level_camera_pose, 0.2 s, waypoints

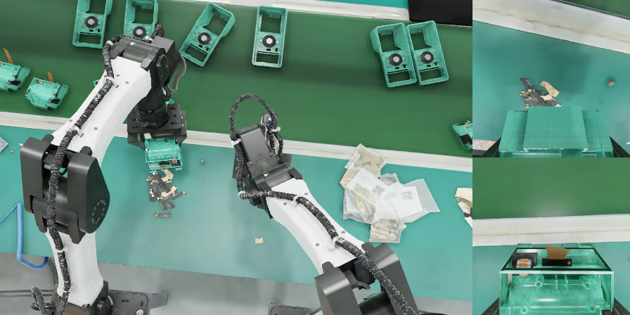R 68 799 273, 5 86 51, 99 2 -13, 72. L -152 760 300, 1 97 -23, 99 2 12, 72. Camera 865, 1 94 33, 100 -1 0
R517700318505586551599502487072 L462690325501597477599502512072

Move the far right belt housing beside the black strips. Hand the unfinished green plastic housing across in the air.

R512700308507588548599501485065 L461687326510597476593500538066
